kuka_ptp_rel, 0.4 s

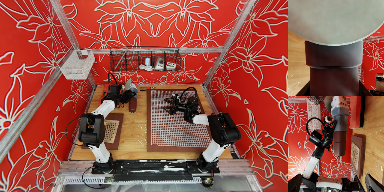R joints 11 99 43 56 -65 91, 358 -82 196, 25 97 -2, -4 -1 -100, 90. L joints -7 100 69 -7 33 -43, 463 159 169, 60 -62 -51, 3 -62 79, 57. Camera -136 63 872, 65 1 -76, 0 -100 -1

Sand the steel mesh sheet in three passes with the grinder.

R: GRIP(89.6)
L: PTP_REL {A1 -4.97, A2 -0.99, A3 -6.90, A4 15.86, A5 -0.93, A6 -13.05}
L: GRIP(16.9)
